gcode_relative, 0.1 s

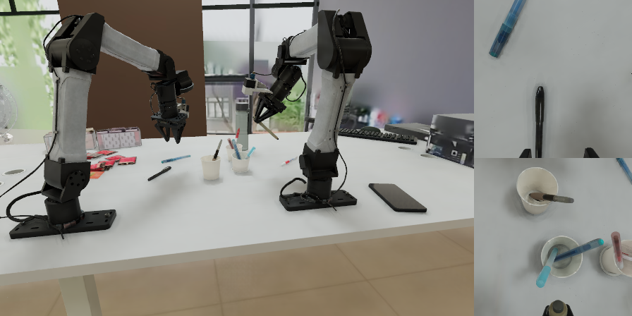R 247 -204 191, 13 57 -81, 98 5 19, 8. L 312 80 120, 26 -3 -97, -47 -88 -9, 38. Camera -580 22 329, 94 -18 -31, -18 -98 0

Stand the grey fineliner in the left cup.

T1 G91 G1 X-2.2 Y2.7 Z1.8 A0.5 B-0.1 C0.1 S0.0
T2 G91 G1 X3.7 Y5.9 Z-1.3 A0.4 B1.5 C0.3 S38.2
